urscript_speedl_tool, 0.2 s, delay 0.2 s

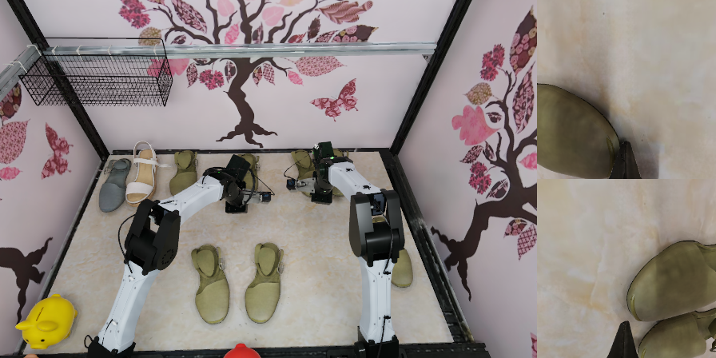R 171 843 630, -5 95 32, 11 -31 94, 0. L -84 870 612, 19 92 35, 1 36 -93, 0. Camera 884, 0 77 64, 100 -1 0

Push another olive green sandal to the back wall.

speedl(in_tool([-0.082, -0.053, -0.033, 0.10, -0.08, 0.65]), a=5) # right
rq_move(255) # right
speedl(in_tool([0.013, 0.020, -0.116, -0.07, 0.01, -0.25]), a=5) # left
rq_move(255) # left
